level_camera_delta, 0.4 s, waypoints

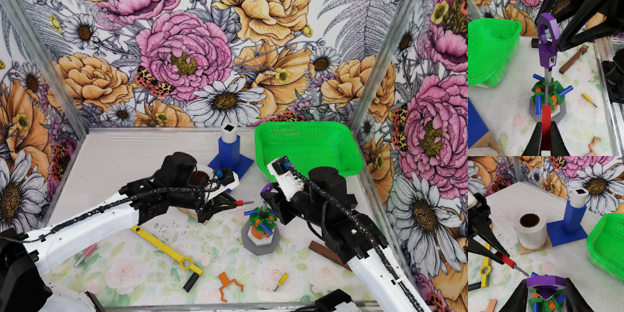R 93 599 396, -58 48 66, 75 0 66, 38. L -3 647 388, 85 51 15, 18 0 -98, 8. Camera 876, 0 76 65, 100 0 0

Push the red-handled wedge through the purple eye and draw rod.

R500504502503500502462 L500500500500500500492
